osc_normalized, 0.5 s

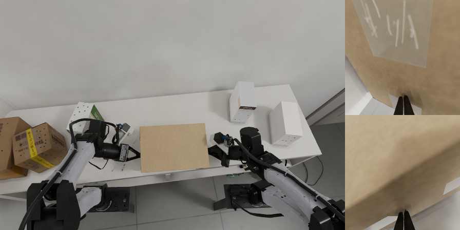R 172 -117 108, 23 86 -47, 93 -33 -14, 0. L 158 164 117, 0 -86 -51, -28 -49 82, 0. Camera -83 45 920, 46 -3 -89, -3 -100 2

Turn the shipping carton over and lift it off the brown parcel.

[-0.245, 0.042, 0.007, -0.093, 0.481, 0.091, 1.00, -0.230, 0.057, -0.005, 0.047, 0.509, 0.202, 1.00]
